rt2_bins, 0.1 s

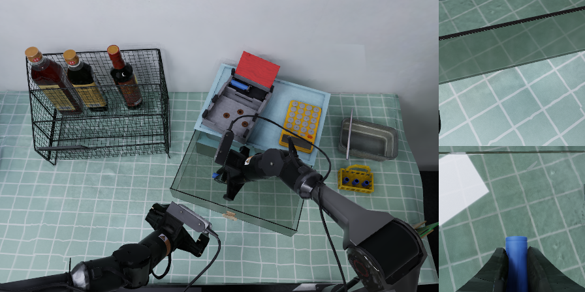R 295 -13 125, 16 54 -83, 95 -32 -2, 14. L 176 67 140, 54 -35 -77, -55 -84 0, 99. Camera -1 1 937, 43 -1 -90, 0 -100 1

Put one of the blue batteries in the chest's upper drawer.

0 128 128 126 128 128 128 233 128 128 128 128 128 128 0
